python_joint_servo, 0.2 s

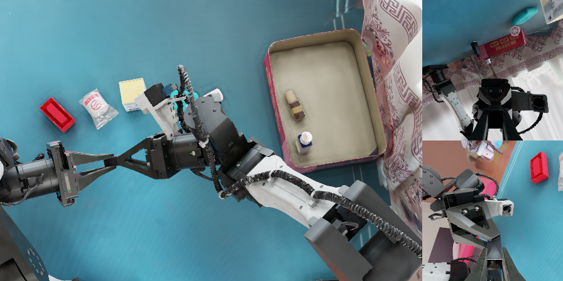R joints 41 102 48 27 -45 49, 253 149 141, 1 95 -32, 37 -30 -88, 15. L joints 27 101 52 -75 68 -33, 250 182 134, 24 -92 -31, 93 12 34, 15. Camera 60 19 1058, 23 -1 -97, -6 -100 0
right.servo_j([0.716, 1.778, 0.839, 0.471, -0.790, 0.848])
right.gripper.move(0.015)
left.servo_j([0.467, 1.766, 0.912, -1.315, 1.192, -0.570])
left.gripper.move(0.015)

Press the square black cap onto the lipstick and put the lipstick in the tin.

right.gripper.move(0.007)
left.gripper.move(0.033)
